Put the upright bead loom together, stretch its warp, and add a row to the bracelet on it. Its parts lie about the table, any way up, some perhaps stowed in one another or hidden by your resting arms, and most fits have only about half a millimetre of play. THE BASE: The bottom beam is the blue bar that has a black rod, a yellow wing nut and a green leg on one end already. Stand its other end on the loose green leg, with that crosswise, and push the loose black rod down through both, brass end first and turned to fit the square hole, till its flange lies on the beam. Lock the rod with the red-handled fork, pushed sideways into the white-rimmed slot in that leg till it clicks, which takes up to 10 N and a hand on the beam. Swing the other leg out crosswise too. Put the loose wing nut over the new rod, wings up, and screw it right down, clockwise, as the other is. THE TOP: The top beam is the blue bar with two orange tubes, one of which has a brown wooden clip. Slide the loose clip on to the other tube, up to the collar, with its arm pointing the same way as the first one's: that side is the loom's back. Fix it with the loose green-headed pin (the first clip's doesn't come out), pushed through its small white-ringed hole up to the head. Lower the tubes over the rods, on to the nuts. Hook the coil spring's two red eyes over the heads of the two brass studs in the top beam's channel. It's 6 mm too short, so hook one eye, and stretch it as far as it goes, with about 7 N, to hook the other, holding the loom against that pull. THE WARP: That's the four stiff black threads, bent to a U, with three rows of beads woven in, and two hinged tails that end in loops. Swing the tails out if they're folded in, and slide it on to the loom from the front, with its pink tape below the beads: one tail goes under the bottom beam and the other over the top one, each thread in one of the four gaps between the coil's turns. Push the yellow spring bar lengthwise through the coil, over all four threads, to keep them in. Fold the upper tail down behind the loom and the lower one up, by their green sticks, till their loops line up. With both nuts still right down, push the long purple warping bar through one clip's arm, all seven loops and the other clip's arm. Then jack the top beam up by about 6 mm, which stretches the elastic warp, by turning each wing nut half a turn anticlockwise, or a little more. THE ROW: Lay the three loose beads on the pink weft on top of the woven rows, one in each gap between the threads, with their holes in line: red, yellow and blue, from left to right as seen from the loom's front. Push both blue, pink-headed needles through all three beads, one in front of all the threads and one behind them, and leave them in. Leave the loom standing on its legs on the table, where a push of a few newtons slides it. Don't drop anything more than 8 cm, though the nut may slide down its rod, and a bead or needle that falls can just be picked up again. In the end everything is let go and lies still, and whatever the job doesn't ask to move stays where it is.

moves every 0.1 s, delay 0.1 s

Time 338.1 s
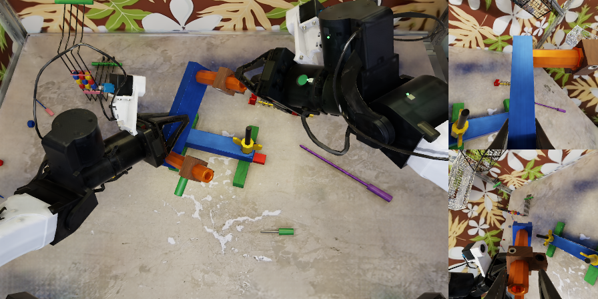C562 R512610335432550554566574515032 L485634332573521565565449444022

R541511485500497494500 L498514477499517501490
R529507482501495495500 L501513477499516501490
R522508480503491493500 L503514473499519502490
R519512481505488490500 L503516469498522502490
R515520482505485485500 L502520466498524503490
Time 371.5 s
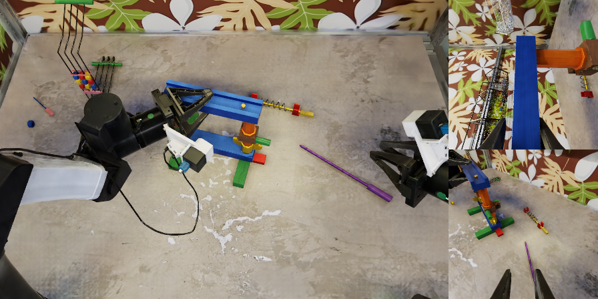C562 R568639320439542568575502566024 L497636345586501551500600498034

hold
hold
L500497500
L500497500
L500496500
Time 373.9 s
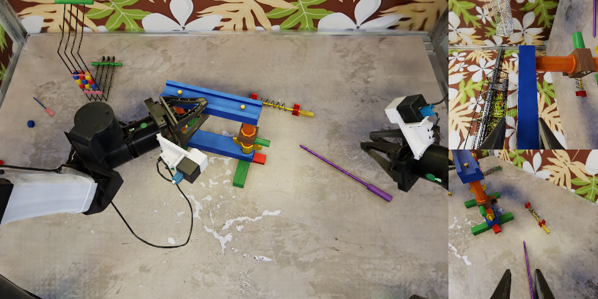C562 R566642326439550561571500571024 L494635339586502551499600498034

R494516521494493486500 L479497482
R494521520493493486500 L473495484
R494523519491493484500 L470502483496502501500
R493520517492493486500 L472510484494502502500
R493524520491492484500 L473509484491502501506
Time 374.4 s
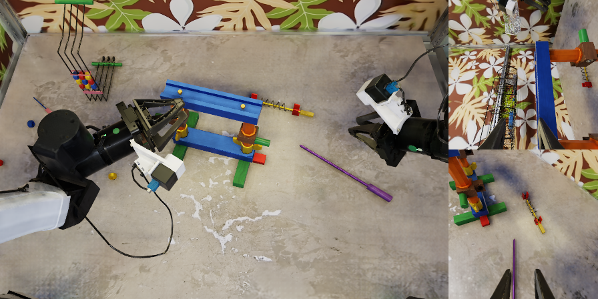C562 R563647338444564552562492578024 L484628334585497553501600504034

R493527520489491483500 L474512484487503500506
R494522516491493486500 L480516487486503500500
R493525516489492485500 L485519491480503498500
R494526515488491483500 L490524495474503496500
R494521513490492486500 L493523496476502496500
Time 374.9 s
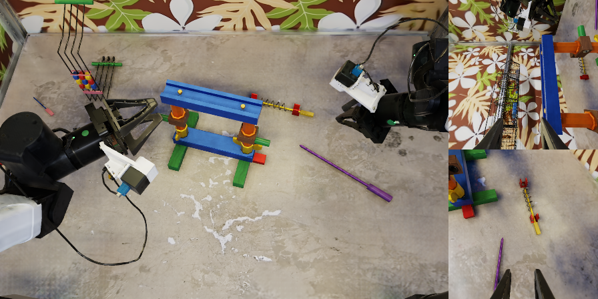C562 R561654349452577541553488584024 L475625331585499553502600499040

R493526512488492485500 L492520500475501494500
R494528512486491483500 L493517502473501493500
R494523510489492486500 L493514502477500494500
R494528508488492485500 L493513503476500493500
R495531505486492484500 L492514502473500492500
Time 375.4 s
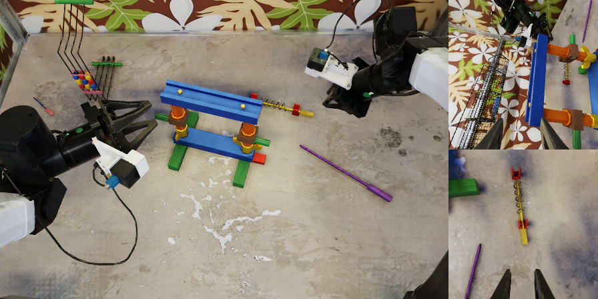C562 R558660360463588531542486590024 L472629332585505553509597477040

R493537514487491484500 L490513504470499491500
R491544511487491484500 L490512504468499490500
R496537497487494488500 L490512502467498489500
R500523490490496492500 L490513500467498489500
R502510486493498496500 L490513499467498488500
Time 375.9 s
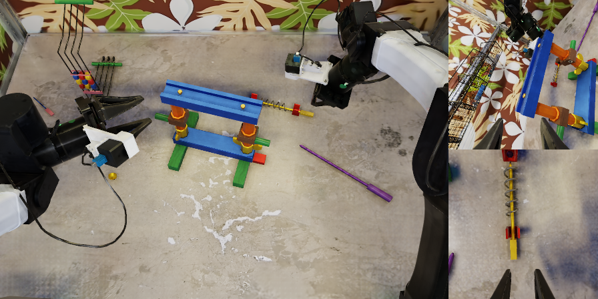C562 R555671369476595520532488594024 L469630334584511554519586452040

R501505488495498498500 L490512499467498488500
R500505490495499498500 L491510498467498487500
R499505490495499499500 L491509497467498487500
R499504492496499499500 L491509496467498487500
R498504494497499499500 L490508495467497487500
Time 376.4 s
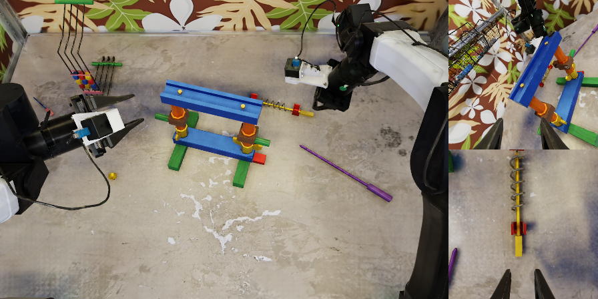C562 R556672367478596517531491595024 L465630336583517553532563429040

R498503496 L490507495467497487500
R498503498 L491506494468497486500
R499503500 L491506493468497486500
R500502501 L492506492468497486500
R500502501 L496507495470497486500
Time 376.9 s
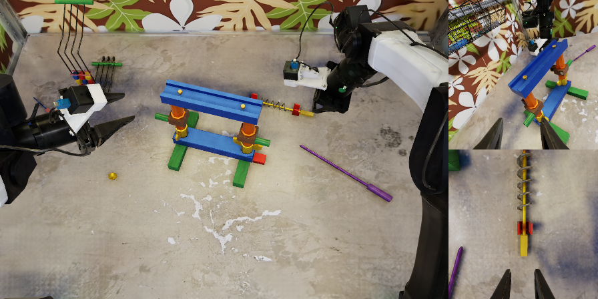C562 R555672366479597515530492595024 L461630336582523552544533417040

L500507497472497487500
L511513506477498489500
L519518513481499491500
L520521515485500494500
L518519516490499496500
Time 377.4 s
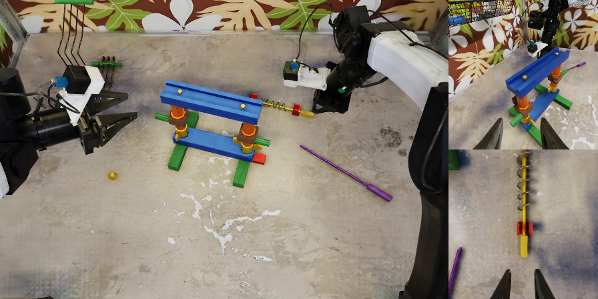C562 R555673366479597514530493595024 L463633337584525549549506413040

L514512516495498498500
L513509515498498498500
L511509514
L509509512
L507509511
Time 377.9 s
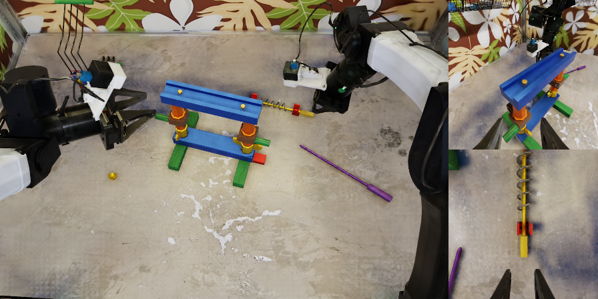C562 R555673366479597514530493595024 L469636341584526548549501413040

L507509510
L507509509
L507510509
L506510507
L503509506
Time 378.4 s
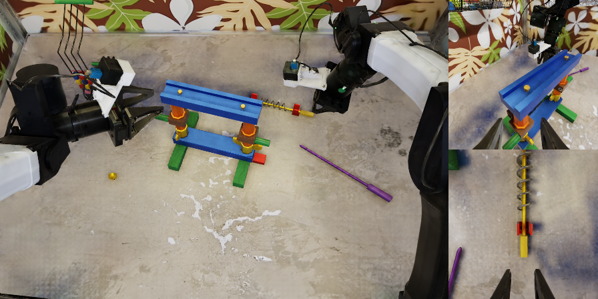C562 R555673366479597514530493595024 L472637344584525549550501413040

L502509505497499500500
L501508504497499500500
L501509504497500500500
L501509503497500500500
L501509503497500500500
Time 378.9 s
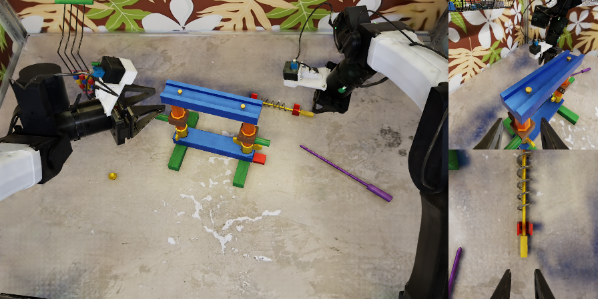C562 R555673366479597514530493595024 L473637345583525549551501414040

L501508501
L501505501
hold
hold
hold
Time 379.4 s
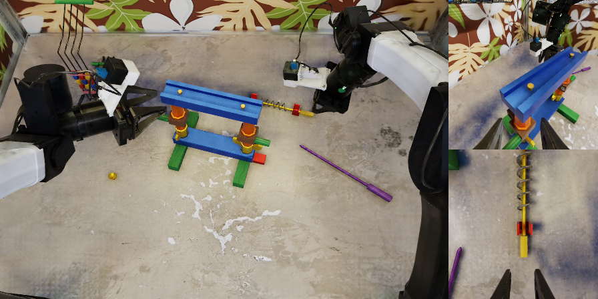C562 R555673366479597514530493595024 L473639345583526549551499414040

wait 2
R499503501
R499506501
R499507501
R498508501
R498509500
R498509499499499501500
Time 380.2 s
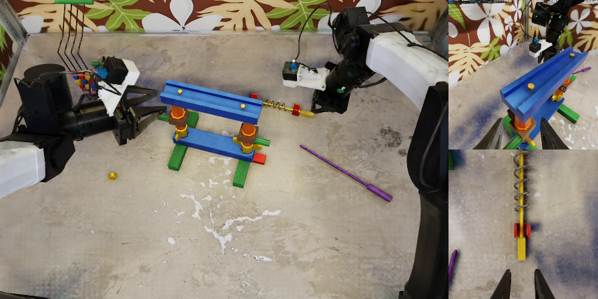C562 R555674367479597515530492595024 L473639345583526549551499414040

R497511498
R497512498
R497510498
R497511497
R496512496
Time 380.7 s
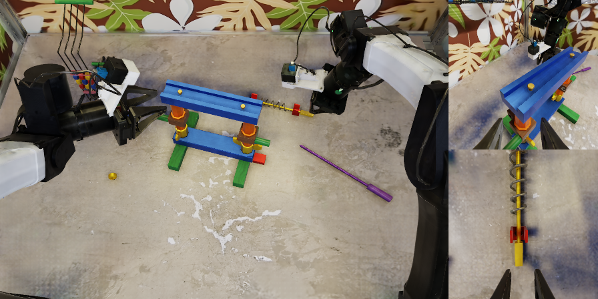C562 R555676368479596515530491595024 L473639345583526549551499414040

R496512496
R496513495
R497515494
R497514494
R497514494
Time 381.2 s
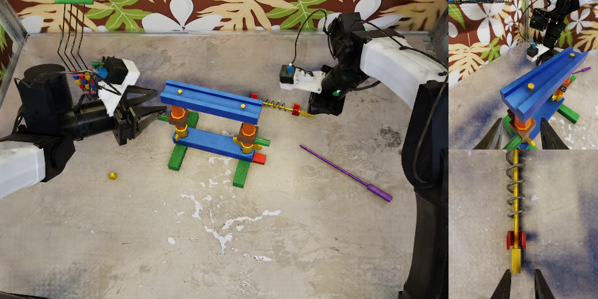C562 R554679369479596516530491595024 L473639345583526549551499414040

R496515494
R497513494
R497512493
R498509493
R498507493
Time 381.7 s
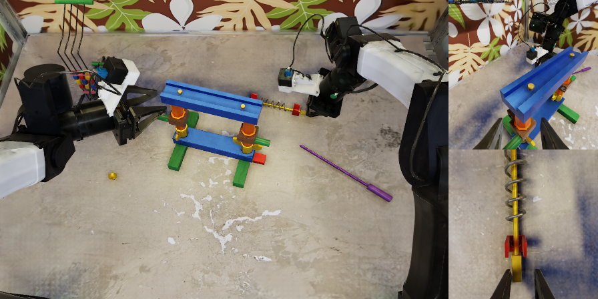C562 R554681369478596516529491595024 L473639345583526549551499414040

R498507493
R498507493
R498506494
R498503496
R498501498
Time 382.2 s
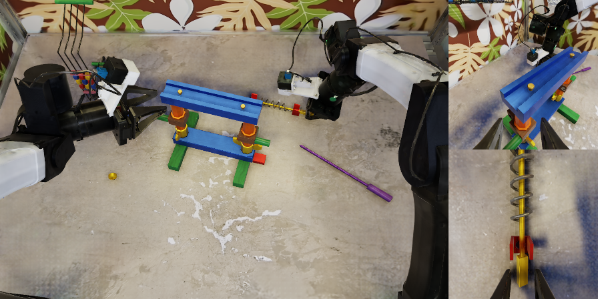C562 R554683368479597515529492595024 L473639345583526549551499414040

R499501498
R499501498
R499501498500500501476
R499501498500500501476
R501500500500500500490
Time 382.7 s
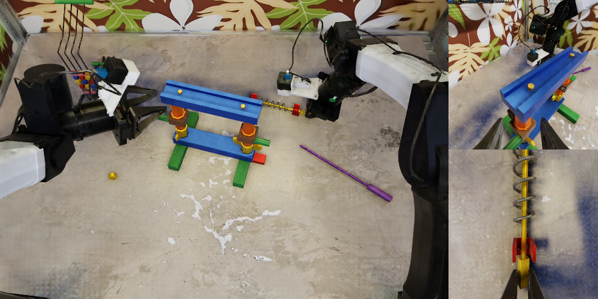C562 R553683367477596514529493595010 L473639345583526549551499414040

R501500499500500500490
R501500499500500500490
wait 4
R503498499
R505497499500500499490
R515497495
R525497492
R533497489
R541497488499500497490
R545497487498500496490
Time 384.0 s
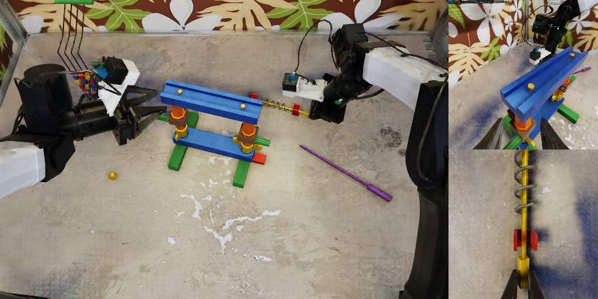C562 R556683366475596516530492595010 L473639345583526549551499414040

R544497487499499495490
R544497486499499495490
R544497485499499494490
R535497489499499494490
R533497490499498494490
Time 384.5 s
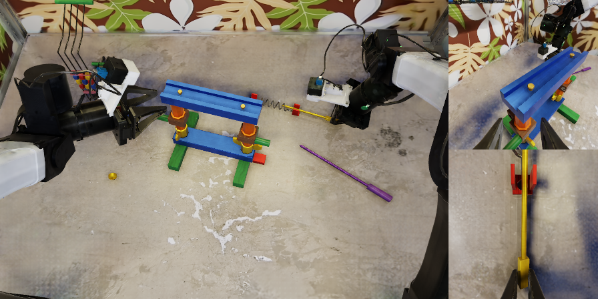C562 R568683363473595515530493595010 L473639345583526549551499414040

R532497490499498494490
R533497488499499494490
R529497489498500493490
R527497490498500493490
R524497491498500494490
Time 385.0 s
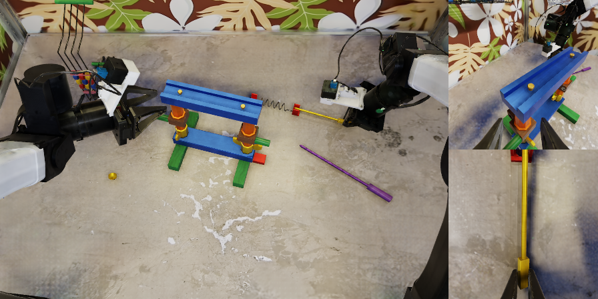C562 R575683361473595516529492595010 L473639345583526549551499414040

R526497490498500494490
R526497489498500494490
R526497489498500493490
R525497489498500493490
R523497490498500494490
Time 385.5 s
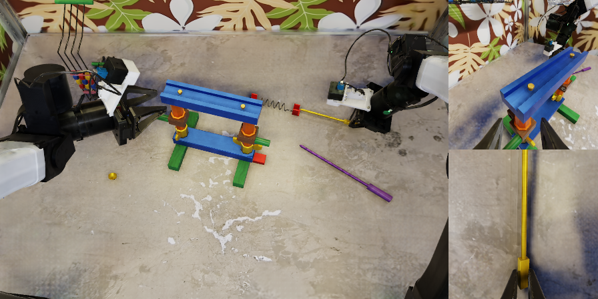C562 R578683361473595516529492595010 L473639345583526549551499414040

R521497490497500494490
R518497491497500494490
R516497492497500494490
R516497492497501494490
R516497492497501494490
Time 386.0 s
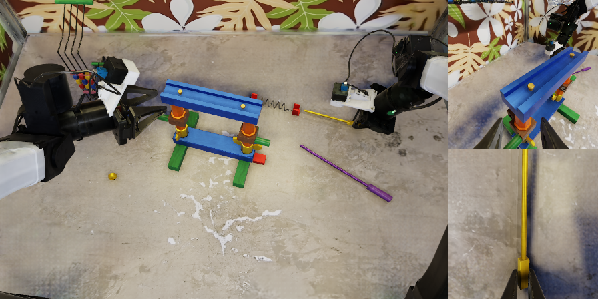C562 R580683360473595516529492595010 L473639345583526549551499414040

R514497493498501494490
R510497495499500496490
R506496497499500497490
R505496497
R503496498
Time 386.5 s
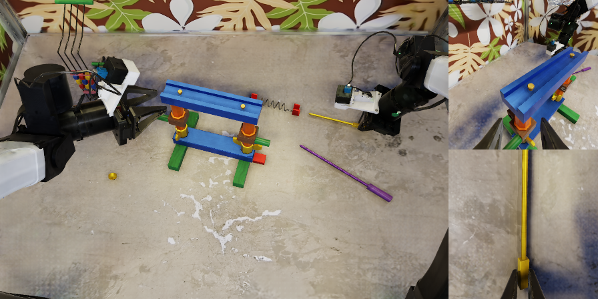C562 R583683359477596514529493595010 L473639345583526549551499414040

R502496500
R500497501
R500497501
R499497502
R499497502
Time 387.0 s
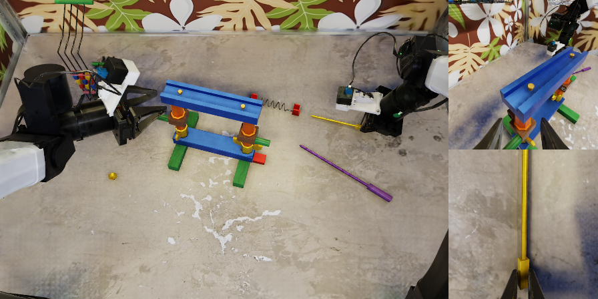C562 R584683358479597513529494595010 L473639345583526549551499414040

R499497503
R499497503
R499497503
R499497503
R499497503
R499497503
R499497503
R499498503
R499498503
R499498503
R499496499501507500490
R499495494501515501490
R499497490501521501490
R501501487499525501490
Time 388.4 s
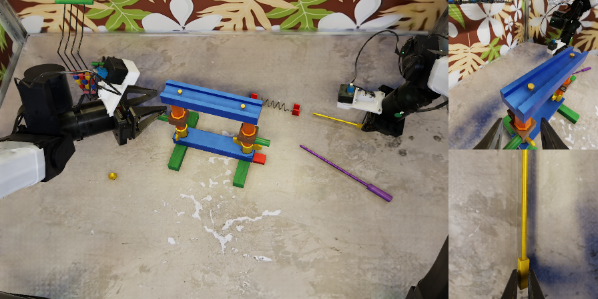C562 R584681356479597515535493593010 L473639345583526549551499414040

R502506489499526500490
R502508492499525500490
R502507494500521500490
R502507497501519500490
R501508497501518500490
